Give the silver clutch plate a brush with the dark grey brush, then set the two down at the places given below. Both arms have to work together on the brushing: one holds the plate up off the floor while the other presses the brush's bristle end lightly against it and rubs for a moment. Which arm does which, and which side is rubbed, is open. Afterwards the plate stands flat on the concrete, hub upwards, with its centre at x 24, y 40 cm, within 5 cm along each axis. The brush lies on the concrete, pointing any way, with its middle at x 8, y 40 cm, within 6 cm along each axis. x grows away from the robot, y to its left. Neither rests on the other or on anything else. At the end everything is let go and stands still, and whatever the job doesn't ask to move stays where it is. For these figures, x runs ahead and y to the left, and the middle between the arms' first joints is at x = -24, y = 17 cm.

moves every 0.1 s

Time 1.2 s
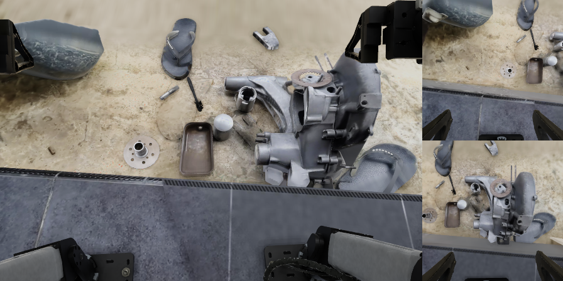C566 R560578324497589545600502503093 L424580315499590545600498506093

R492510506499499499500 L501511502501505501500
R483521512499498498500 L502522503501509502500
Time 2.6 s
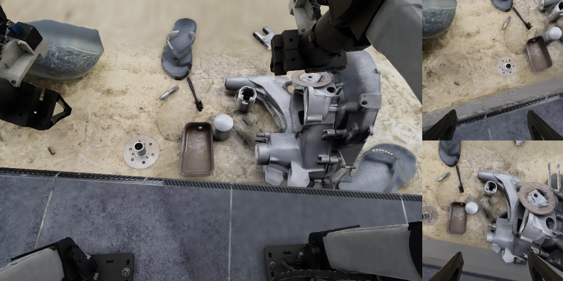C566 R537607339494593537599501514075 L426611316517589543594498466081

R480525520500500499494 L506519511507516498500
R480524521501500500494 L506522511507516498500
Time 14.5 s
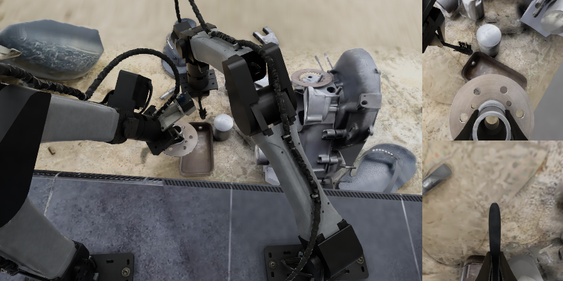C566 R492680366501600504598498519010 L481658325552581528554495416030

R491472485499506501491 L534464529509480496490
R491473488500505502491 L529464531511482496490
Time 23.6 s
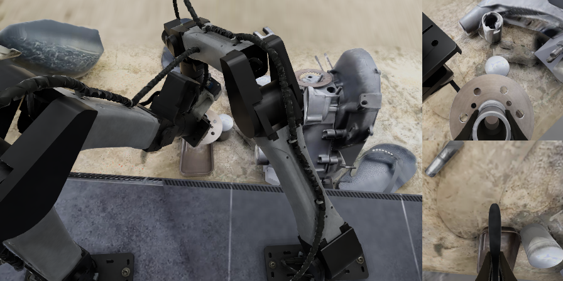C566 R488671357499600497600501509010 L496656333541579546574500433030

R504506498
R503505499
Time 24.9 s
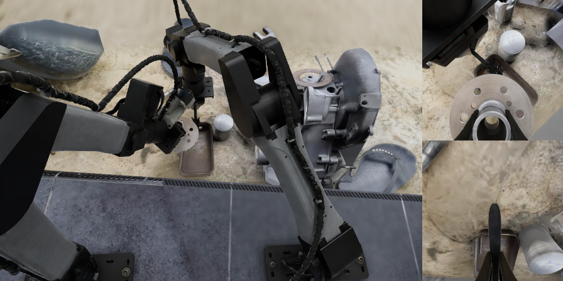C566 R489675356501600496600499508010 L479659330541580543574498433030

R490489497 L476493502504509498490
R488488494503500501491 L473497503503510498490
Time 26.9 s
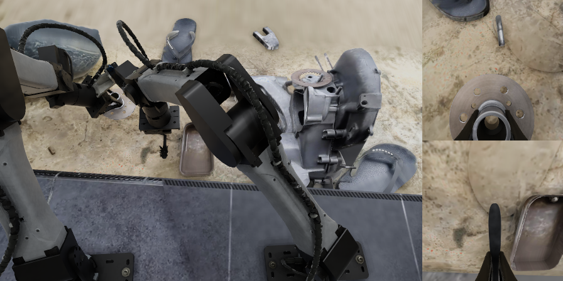C566 R467676335503600505600497506010 L432675360548579539557505418030

R457496487509503504491 L493520505494506493490
R456504491509504504491 L497521502494505493490
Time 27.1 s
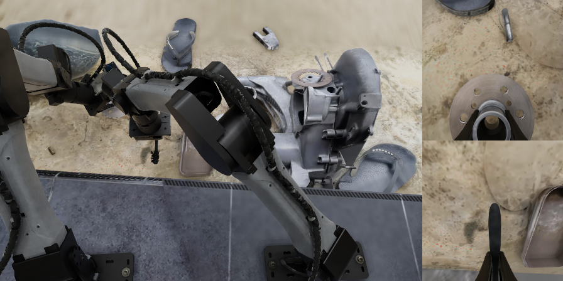C566 R462676331502600508600497506010 L430678363548579538556505417030

R456512492509504503491 L499521500494504493490
R468509496507504502491 L503514495494503493490
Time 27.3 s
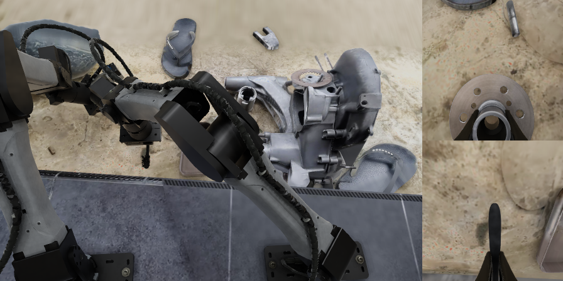C566 R456680329502599511600498505010 L428682365549579537555505417030

R470511496507503502491 L505513493494502492490
R471510499507503502491 L505511493495502492490
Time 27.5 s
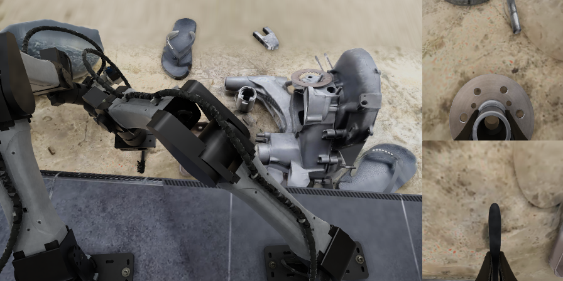C566 R453683328502599513600497504010 L428684365549579536555504416030

R471509501507503502491 L504511495496502493490
R474511499505502502491 L504510493496502493490
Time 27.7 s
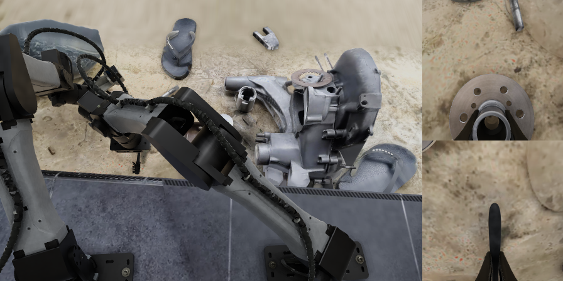C566 R449686328502599515600497503010 L428686365549579536555504416030

R478509498503501502491 L505508493496502493490
R481507500503501502491 L506506494496502493490
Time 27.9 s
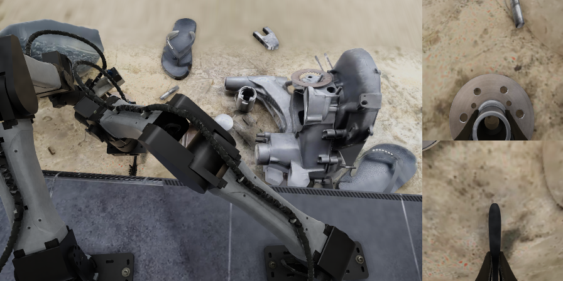C566 R446689327501599516600498503010 L428687365549579535554503416030

R483505501503501502491 L506505495497501493490
R485503500 L506504493496501493490
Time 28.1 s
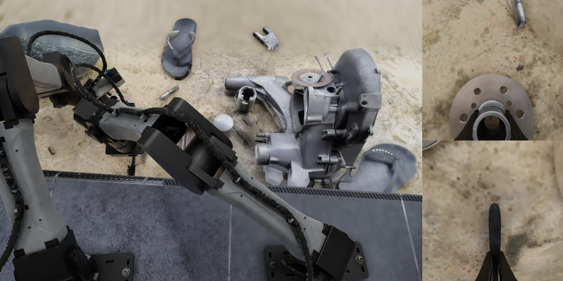C566 R445691328501599516600499502010 L428688366549579536554504416030

R487501499 L506503493496501493490
R489501499 L506503492496501493490
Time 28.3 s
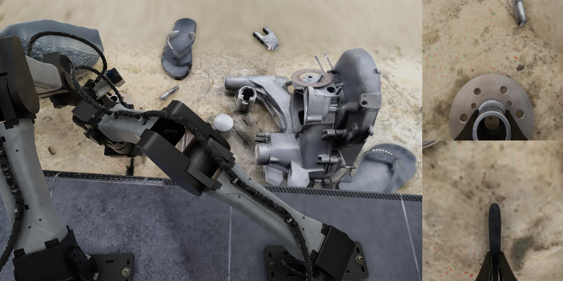C566 R444692327501599517600499502010 L428688366549579536554504416030

R491501499 L506503493496501493490
R491502499 L506503493496501493490
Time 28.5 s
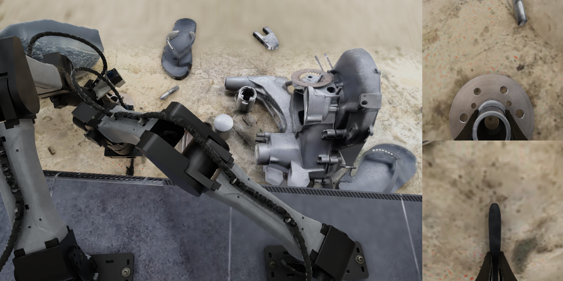C566 R444693327501599517600499502010 L428689366549579536554504416030

R491502499 L506503493496501493490
R490499500 L506502493496501493490
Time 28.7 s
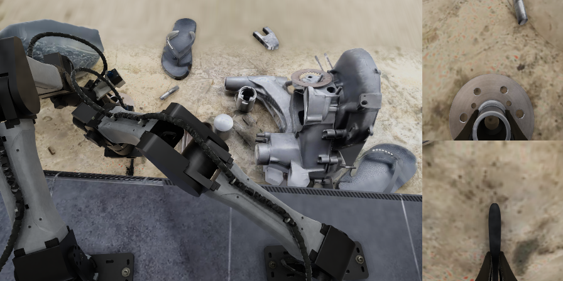C566 R443693327501599517600499502010 L428689366549579535554504416030

R492499499 L506501493496501493490
R494499498 L506501493497501493490
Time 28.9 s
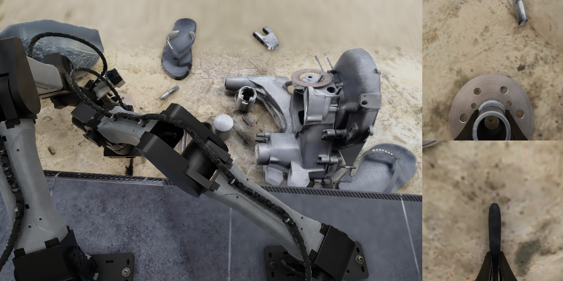C566 R443693328501599517600499502010 L428689366550579536554503416030

R495499497 L506501492496501494490
R495500497 L505501491496501495490
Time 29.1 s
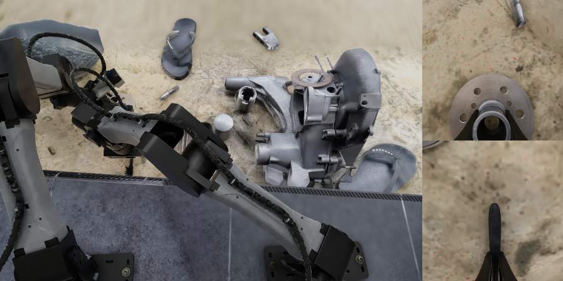C566 R443693328501598517600499502010 L428689365553578535554501416030

R495500497 L505501493497501497490
R495500497 L503500496
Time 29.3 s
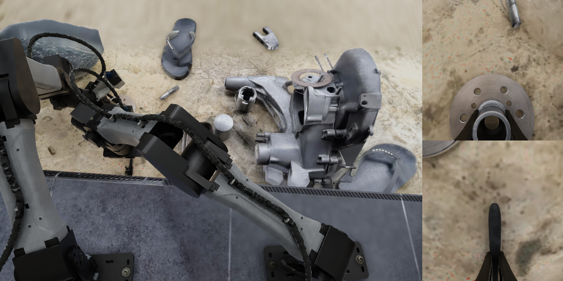C566 R443693328501598518600499502010 L429689364554577533554498416030

R496500498 L501500498
R497500499
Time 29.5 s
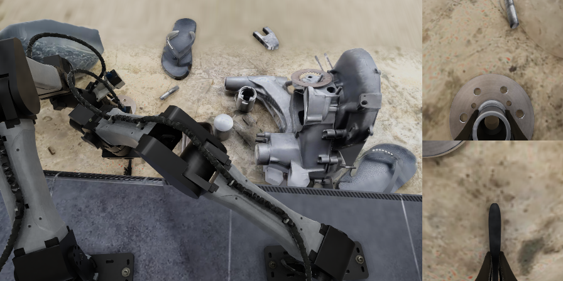C566 R442693327501598518600499502010 L429689364555577533554498416030

hold
hold
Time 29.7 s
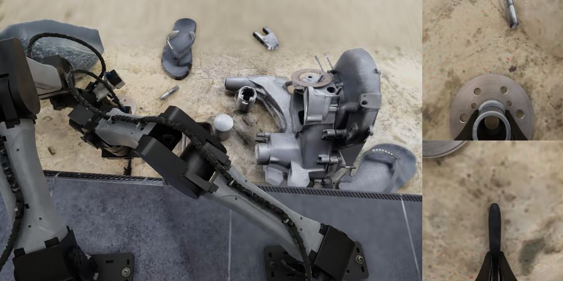C566 R442693327501598518600499502010 L429689364555577533554498416030

hold
hold
R500500500499500500529 L500500500500500500529
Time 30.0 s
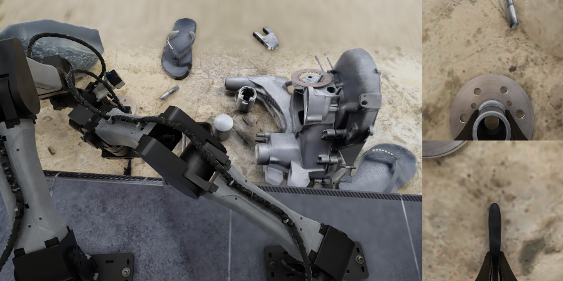C566 R442693327501598518600499502013 L429689364555577533554498416031

R500500500499500500529 L500500500500500500529
R500500500499500500522 L500500500500500501525
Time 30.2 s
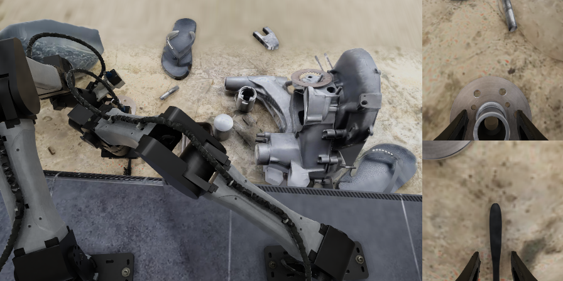C566 R441693327501598518600499502038 L430689364556576533553497415057

L497502500
L497503499
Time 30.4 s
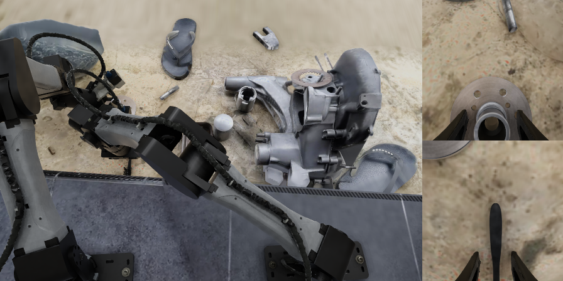C566 R441693327501598518600499502038 L430689364556576533553497415057

L497503499
R501483500 L497486498
R501466500 L496469498
R504446499 L495449496
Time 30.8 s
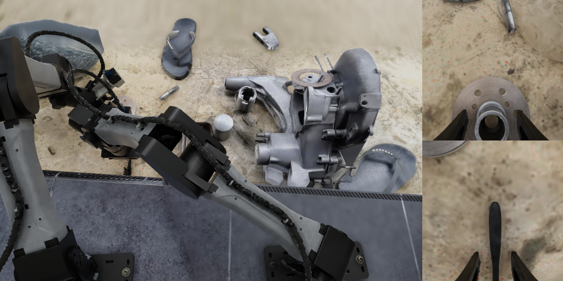C566 R442693326502599517600498502038 L430685364556576533553497415057

R506426498 L493434495
R504417501502500502500 L492436491
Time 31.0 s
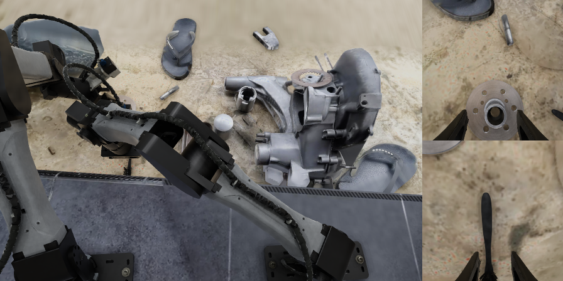C566 R444685325503599516600497502038 L429674366555576535553501415057

R503418503503500503500 L491446486497499501500
R504443502502500502500 L495472483495499500500
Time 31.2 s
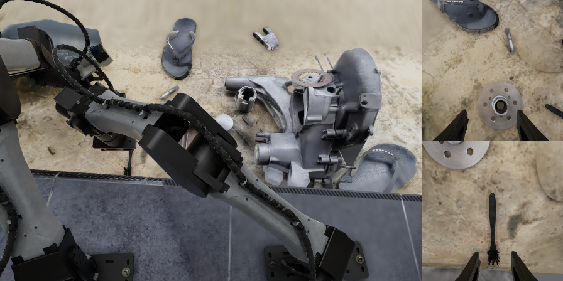C566 R442674326500598518600500502038 L427665366554575537554503416057

R507468499 L499491483493500499500
R508484498 L502501486494500499500
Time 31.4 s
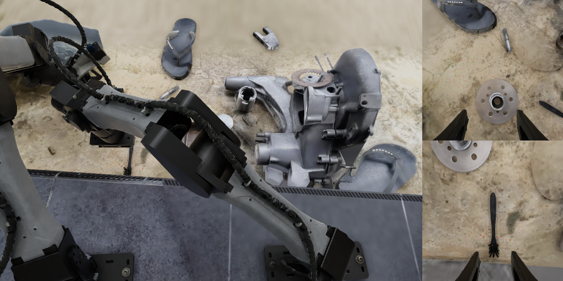C566 R443671326500598518600500502038 L426663364555576535554501416057

R507487499 L502502489495500500500
R505486501 L501501492497500500500
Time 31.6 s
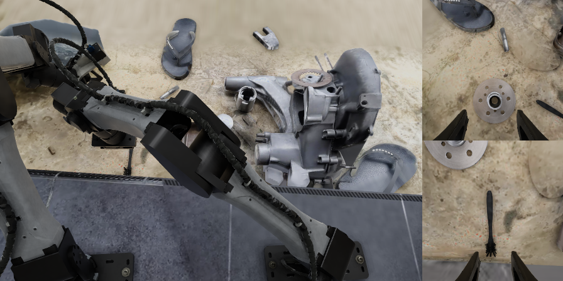C566 R444672325501599517600498502038 L427663364555576535553500416057

R502484502 L501501493
R501484502 L500500494
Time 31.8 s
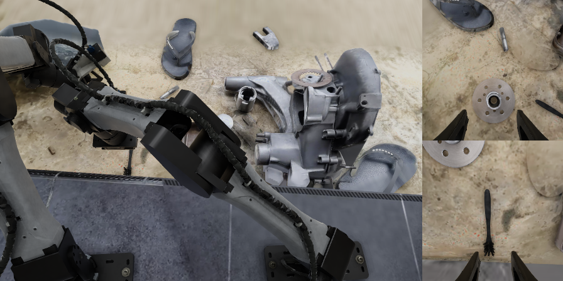C566 R444671325502599516600498502038 L427664363555576534553499415057

R499484503 L500500495
R498488503 L499498498
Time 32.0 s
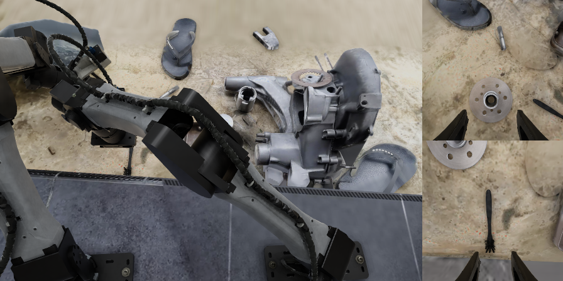C566 R444668325500599517600499502038 L427664362556577533553497415057

R499495502 L498497500
R501502501 L498496501
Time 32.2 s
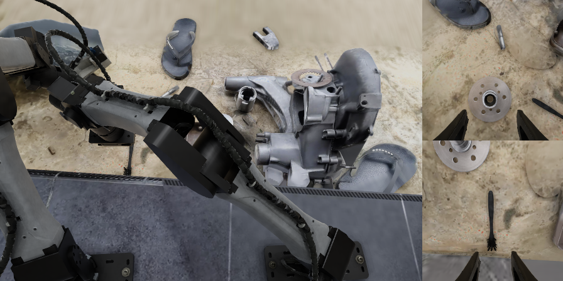C566 R443667325500598518600500502038 L427664362555577532553497415057

R502504500 L498497502
R502504500 L499498501
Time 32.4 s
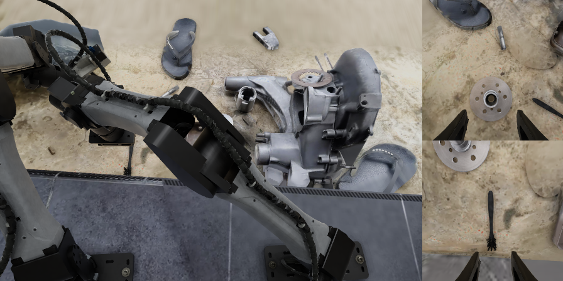C566 R444667325500598518600500502038 L427664362555577533553498415057

R501504500
R501503501
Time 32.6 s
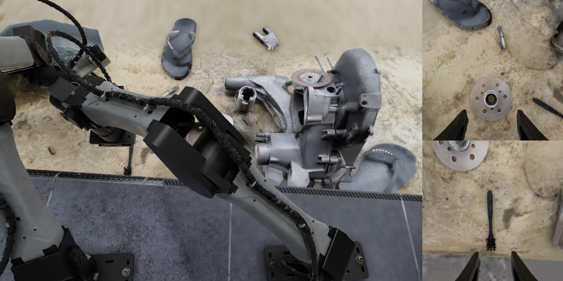C566 R444667325500598518600500502038 L427664362555577533553498415057

R500502501
R500502501
R500502501
R500502501
R500502501
R500502501
R500502500
R500502500
R500502500
R500502500
R500502500
R500502500
R500502500
R500502500
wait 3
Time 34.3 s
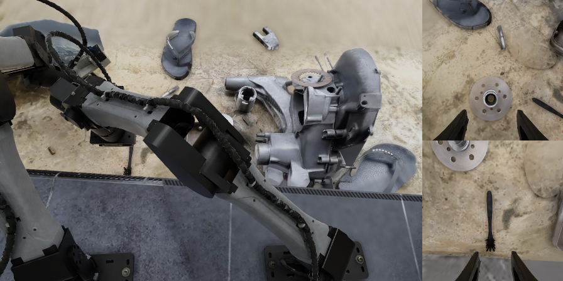C566 R444667325500598518600499502038 L427664362555577533553498415057

hold
hold
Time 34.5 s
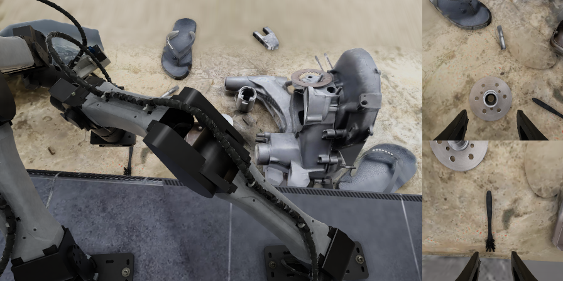C566 R444668325501598518600499502038 L427664362555577533553498415057

hold
hold
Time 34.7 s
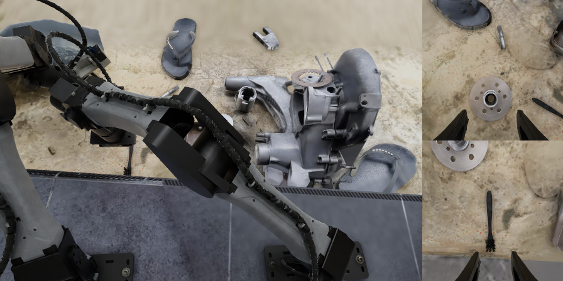C566 R444668325501598518600499502038 L427664362555577533553498415057

done
